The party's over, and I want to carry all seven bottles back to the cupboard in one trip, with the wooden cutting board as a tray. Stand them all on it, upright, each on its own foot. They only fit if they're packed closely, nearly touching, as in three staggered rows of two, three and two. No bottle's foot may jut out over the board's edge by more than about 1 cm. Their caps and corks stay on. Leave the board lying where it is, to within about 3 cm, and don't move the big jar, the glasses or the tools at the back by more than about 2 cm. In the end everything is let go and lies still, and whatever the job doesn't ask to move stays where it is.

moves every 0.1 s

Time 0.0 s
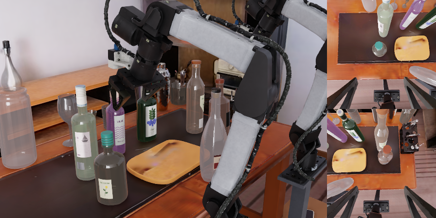C520 R569567552463588530568503573093 L476573457461587529566504575093

R498500502 L500501505501501501500
R495501504501500501500 L500502510501503501500
R491501509502501502500 L501504524503506503500
R488502512503501504500 L502505536505509504500
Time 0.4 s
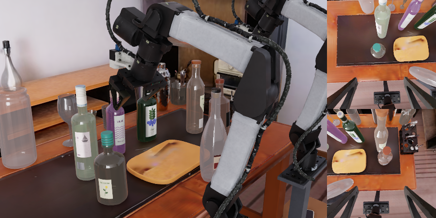C520 R568567553462587531568503573093 L476574461462587532569504572093

R490503511503501503500 L501504530504506504500
R487503511503501503500 L499502532506505505500
R484502513504501504500 L498502536507505506500
R482502515504502505500 L500505543507507506500
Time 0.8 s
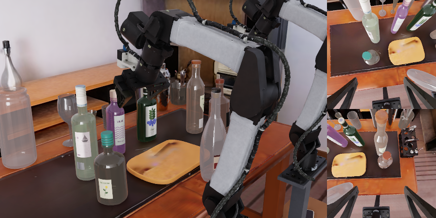C520 R565568556460585534569503573093 L478577472462584539576504565093

R480504518504502505489 L499504546508507507500
R478503521505503506489 L497503547509506507500
R477502522506503506494 L497504548510506507500
R476502523507503507492 L497503549510505506491
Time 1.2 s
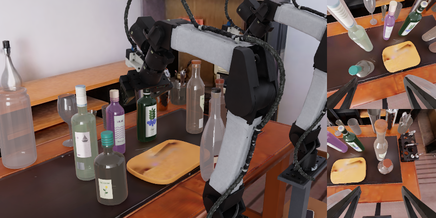C520 R559570561457582538570504571081 L480579487462579549582503557092

R475501524508503507492 L497503550511505506491
R475501524508503507495 L497501550511505507495
R475500525508503508495 L498502550511505507494
R475499524508503508495 L498501550511504507494
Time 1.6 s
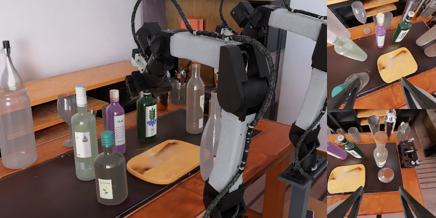C520 R553571567453577543571503570072 L481582502463573558586503551081

R475499524508503508500 L498501551512504506500
R476499522507503507500 L498501551512503506494
R479499521506503506500 L499501551513503506494
R481499520506503506500 L500500551513503506500
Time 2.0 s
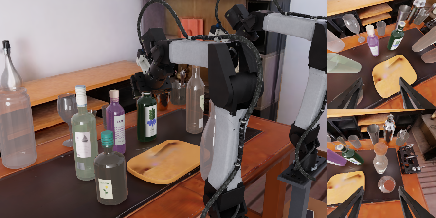C520 R547572573450572548572504569071 L483584517463566566589503546074

R482500518505502505500 L500500551513503505500
R483501516505502505500 L499499551513503505500
R484501515505502504500 L500499551513503505500
R488500510504501503500 L501498551513502505500
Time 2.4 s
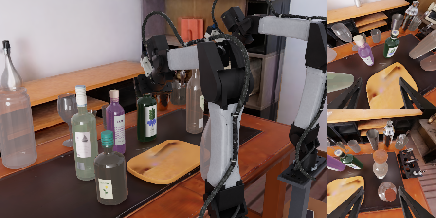C520 R543573577449569551573504568071 L484588531465558573591502542074

R492499507503501502500 L501496551514502505500
R495498504 L501493552515502506500
R496499503 L500489551515502506500
R496500503 L499485548515501505500
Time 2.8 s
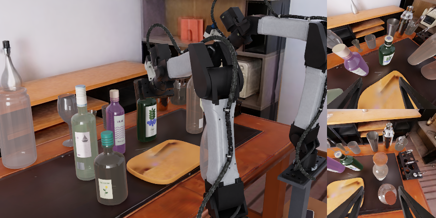C520 R542573578448568553573503568071 L486592545466552579592502539074

R496500502 L499483541514501505500
R497501502 L499483534513500504500
R498501501 L499485527511500503500
L498486524509500503500
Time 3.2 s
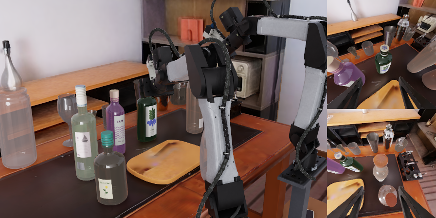C520 R541573578448567553574503568071 L486592554466545583593501537074

L498488521508500502500
L498489519507500502500
L499491517506500502500
L500491516506500502500
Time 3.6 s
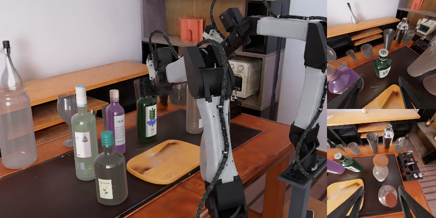C520 R541573578448567554574503568071 L486592558466542584593501537074

L500491516505500502500
L500491516505500501500
L499491513505500501500
L499491510504499501500
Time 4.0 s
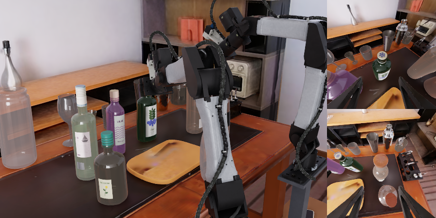C520 R541573578448567554574503568071 L486592560466540585593501537074

L499491508504499501500
L500492507504499501500
L500492507504500501500
L500493507503500501500
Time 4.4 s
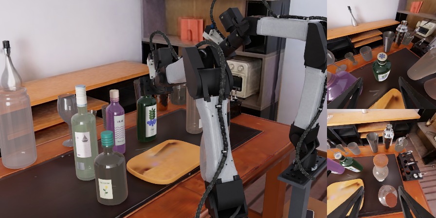C520 R541573578448567554574503568071 L486591561466539586593501537074

L500494506
L500495504
L500497501
hold
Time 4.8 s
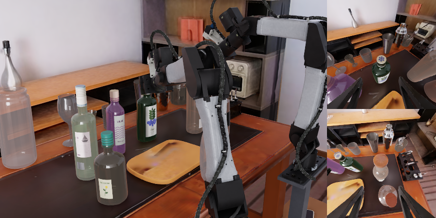C520 R541573578448567554574503568071 L486589562465537586593501537074

hold
hold
L497504508
L495508515
L492515526
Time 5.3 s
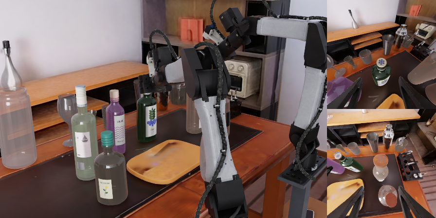C520 R541573578448567554574503568071 L485590566465536587593501537074

L491522532500500499500
L493517524
L494516522500500499490
L494512522500500500490
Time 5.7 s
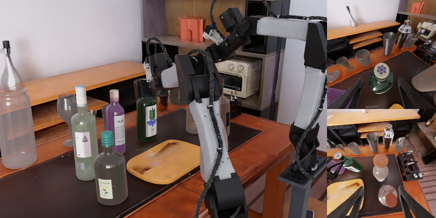C520 R541573578448567554574503568071 L482596574465536586593500537067

L494507521501500500486
L496511515499500500491
L499511506498500499495
L500508502
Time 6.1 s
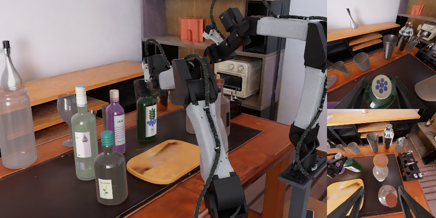C520 R541573578448567554574503568071 L480597580465535587593500537057

L501506500
L502505499
L502505499
L501506499
L501506499497500499460
L501505499498500500460
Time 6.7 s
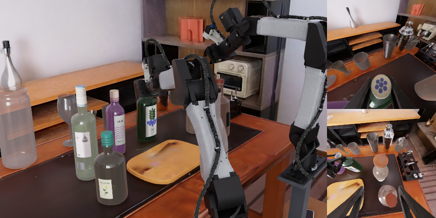C520 R541573578448567554574503568071 L480598580465535587593500537034

L501504500498500500463
L500504499499500500471
L500504499499500500471
L500504499499500500471
L500490499
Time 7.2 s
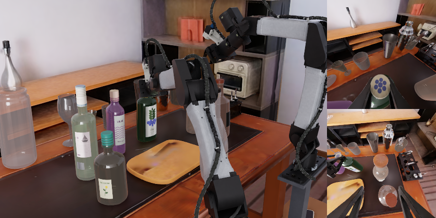C520 R541573578448567554574503568071 L480598580465536587593500538030

L500477499
L500461499
L500445500
L500446500504501501490
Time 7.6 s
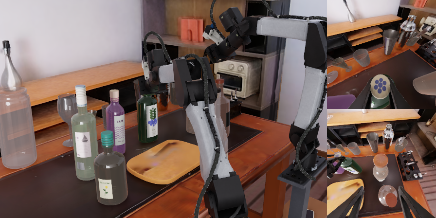C520 R541573578448567554574503568071 L481598579466546582593501538030

L499448502508501503490
L499448503512501504490
L498447505514500505490
L500442500514500505490
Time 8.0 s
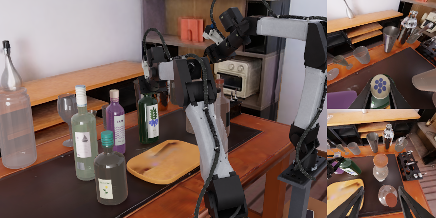C520 R541573578448567554574503568071 L481598578467549581593501538029

L503438495514501505490
L509434482514501504490
L514429470513502504490
L513429474514502504490
L508429487516502505490
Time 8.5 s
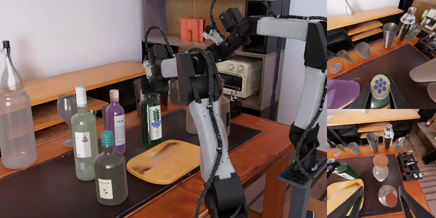C520 R541573578448567554574503568071 L483597570467552579593501538029

L505432496517502505490
L511437486516502504490
L517437473516503504490
L515434476516503504490
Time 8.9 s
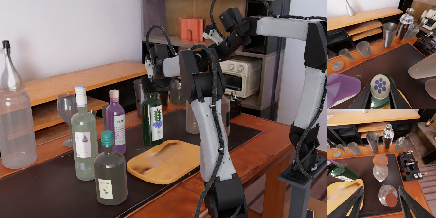C520 R541573578448567554574503568071 L485595565467552579593501537029

L516437478515504504490
L515444484516504504490
L515450482516504504490
L514449484517503505490
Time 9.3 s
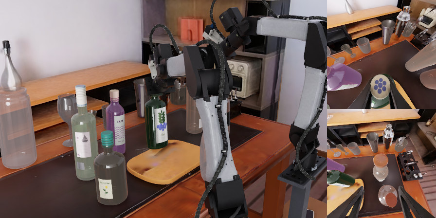C520 R541573578448567553574503568071 L489595558469553579593501536029

L512451488517503504490
L511452492516503504490
L509453495516503504490
L509455495515503504490
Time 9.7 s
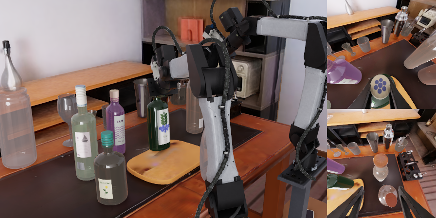C520 R541573578448567553574503568071 L491594554469552580593501536029

L510456495515503504490
L510458495515503504490
L510459495514503504490
L509460496514503503490
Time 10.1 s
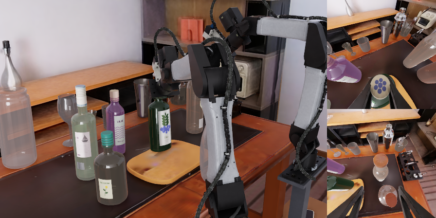C520 R541573578448567553574503568071 L492594552469550581594501535029

L508460498513503503490
L507460500513503503490
L506460501513503503490
L506459501513503503490
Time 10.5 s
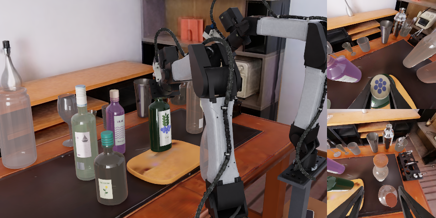C520 R541573578448567553574503568071 L493594552469550581594500535029

L506459501513503503490
L506460502512503503490
L503461503512502503490
L500466504511501504490
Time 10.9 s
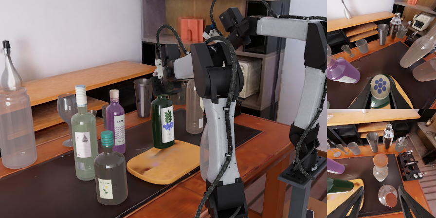C520 R541573578448567553574503568071 L495589551472547584595499532029

L497475505509500503490
L496485505506499503490
L496494504503499502490
L497498502
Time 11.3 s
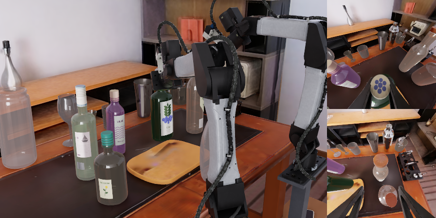C520 R541573578448567553574503568071 L495584552471541587595499532029

L497499502
L497500501
L497501501
L497501501
L498501501
L498501501
L499501501
L499501501
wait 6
R496503505 L500505501
R492507509 L500509501
